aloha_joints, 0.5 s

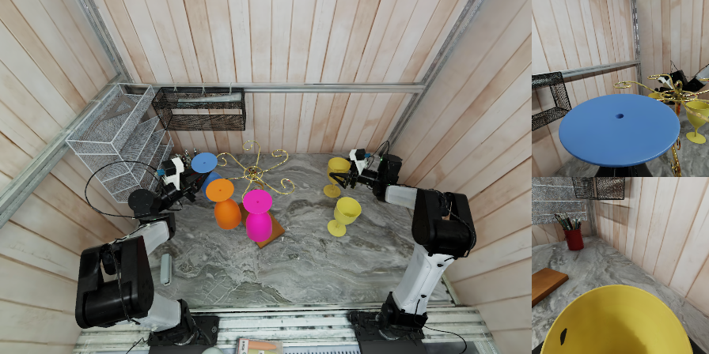R joints -9 117 70 28 -65 -19, 506 -230 172, 54 83 -14, 84 -54 0, 81. L joints 14 90 41 79 66 -21, 377 235 316, 55 -81 20, -81 -57 -12, 11. Camera -51 62 801, 63 -1 -77, -2 -100 0
[0.240, 1.575, 0.718, 1.378, 1.159, -0.361, 0.12, -0.150, 2.050, 1.218, 0.482, -1.128, -0.330, 0.87]

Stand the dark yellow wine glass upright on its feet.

[0.240, 1.575, 0.718, 1.378, 1.159, -0.361, 0.06, -0.154, 2.141, 1.223, 0.674, -1.228, -0.221, 0.81]
